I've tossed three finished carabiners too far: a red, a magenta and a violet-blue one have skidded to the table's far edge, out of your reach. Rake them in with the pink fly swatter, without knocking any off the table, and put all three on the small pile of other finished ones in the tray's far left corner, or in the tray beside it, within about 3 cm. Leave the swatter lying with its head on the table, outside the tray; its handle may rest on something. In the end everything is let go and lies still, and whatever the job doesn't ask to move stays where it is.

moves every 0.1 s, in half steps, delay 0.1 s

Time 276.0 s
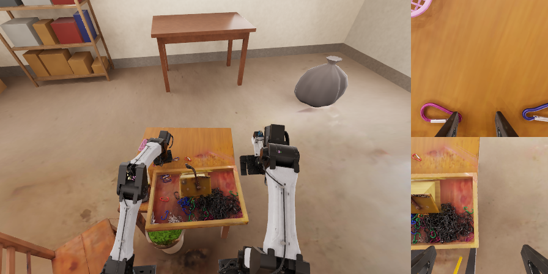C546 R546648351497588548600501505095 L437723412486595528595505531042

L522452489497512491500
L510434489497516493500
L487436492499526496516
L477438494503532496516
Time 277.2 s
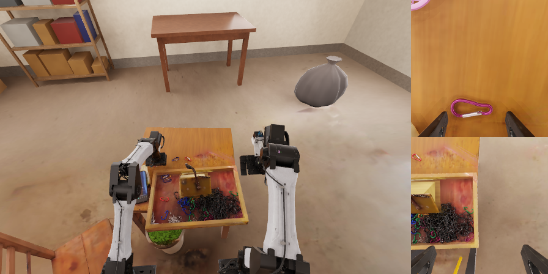C546 R546648351497588548600501505095 L430722407493597523600505509065

L504456513513512496500
L510456512513510496500
L511454510511508496500
L511454510511506496500
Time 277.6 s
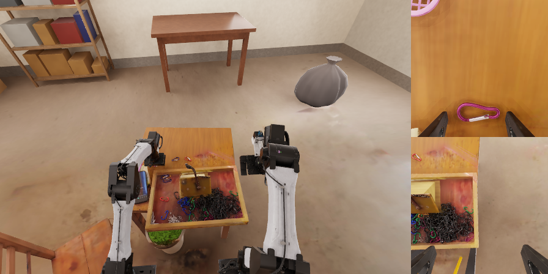C546 R546648351497588548600501505095 L428723407493597524600505506065

L511454508511506496500
L511454508511506496500
L511454508509506495500
L511454508509506495500
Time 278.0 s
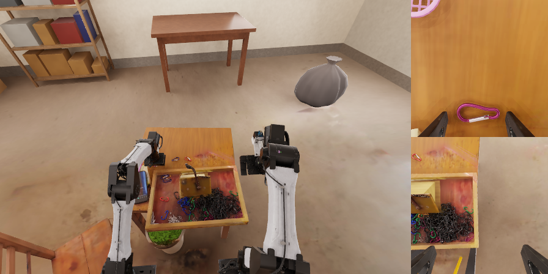C546 R546648351497588548600501505095 L428723407493597524600505506065

L511454508509506495500
L511454508509506495500
L511454508509506495500
L511454508509506495500
L509456507509506495500
L507464505507504497500
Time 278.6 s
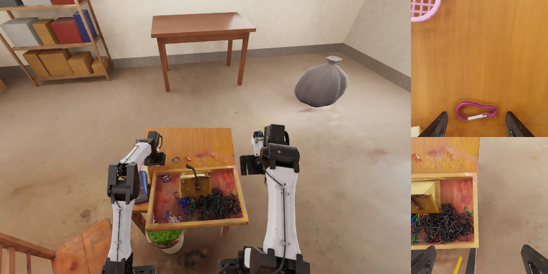C546 R546648351497588548600501505095 L429721408495596526600504505065

L506480503
L504496501
hold
hold
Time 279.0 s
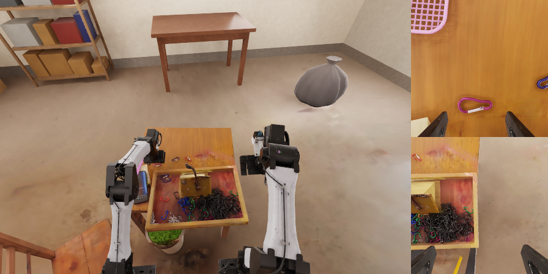C546 R546648351497588548600501505095 L429717408496596528600503504065

hold
L502510502500498500500
L499516504
L499522504
L499528506500496500500
L497534504500494500500
L498540502498494500500
L498546500496492499500
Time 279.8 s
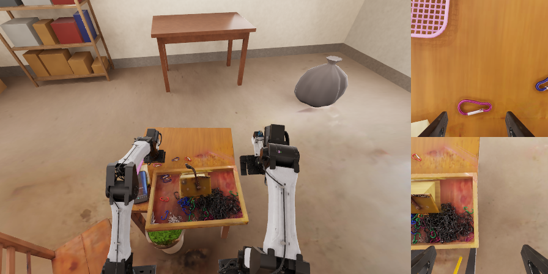C546 R546648351497588548600501505095 L429717409496595530600503504065

L498542500496492499500
L498542498496494499500
L499542496494494499500
L499542494494494499500
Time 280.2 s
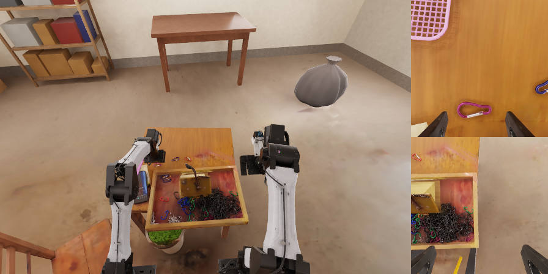C546 R546648351497588548600501505095 L429717410496595531600503505065

L497542493494494499500
L497542493494496499500
L499542494494496499500
L497540493494496499500
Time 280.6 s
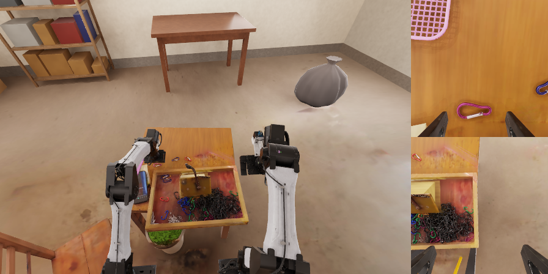C546 R546648351497588548600501505095 L429717410496595531600503505065

L497540493494496499500
L497540493494496501500
L497538493494496501500
L497540493494496501500
L497540493494496499500
L499540494494496499500
L499538494494496499500
L497538493494496499500
L497538493494496499500
L497538493494496501500
L497538493494496501500
L497538493494496501500
L497538493494496499500
L497538493494496499500
L499538494494496499500
L497536493494496499500
L497536493494496499500
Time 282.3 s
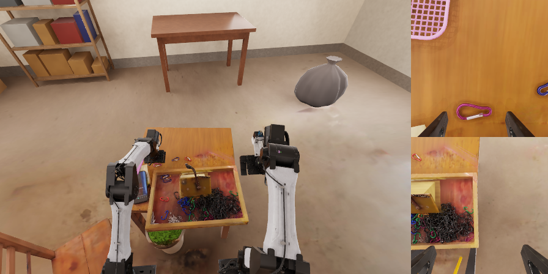C546 R546648351497588548600501505095 L429718410496595531600503505065

L496532485494496499500
L495528477494496499500
L493524477494496499500
L495512491
L495500509
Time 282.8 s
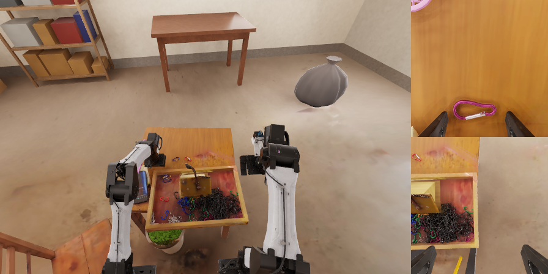C546 R546648351497588548600501505095 L429723407496596527600503505065

L496504514
L496508516
L496512516
L496512516
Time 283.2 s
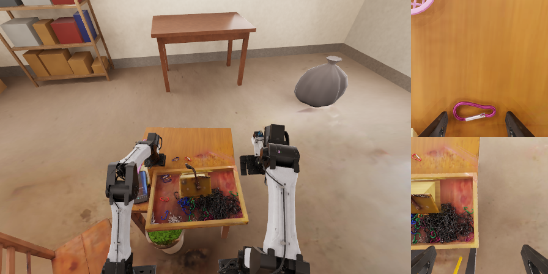C546 R546648351497588548600501505095 L429723407496596528600503505065

L496514512
L496518510
L495520507
L495520507
L495518507
L495520507
L495520507
L495520505
L495520505
L495518505
L495518505
L495518505
L495518505
L495520505
L495520505
L495520505
L495518505
L495518505
